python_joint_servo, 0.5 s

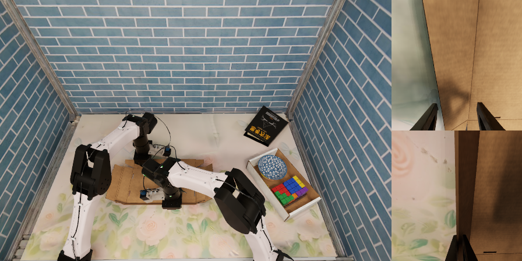R joints 55 118 91 -64 1 -35, 225 13 47, -1 -1 -100, 100 -1 -1, 7. L joints -21 136 116 -72 0 70, 423 148 29, -3 2 -100, -100 0 3, 49. Camera -119 -62 895, 64 -1 -77, -1 -100 0
right.servo_j([0.958, 2.067, 1.595, -1.109, 0.011, -0.609])
right.gripper.move(0.007)
left.servo_j([-0.360, 2.370, 2.029, -1.264, -0.007, 1.219])
left.gripper.move(0.049)

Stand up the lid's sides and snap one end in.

right.servo_j([0.958, 2.067, 1.595, -1.110, 0.010, -0.607])
right.gripper.move(0.001)
left.servo_j([-0.367, 2.370, 1.955, -1.194, -0.006, 1.226])
left.gripper.move(0.031)
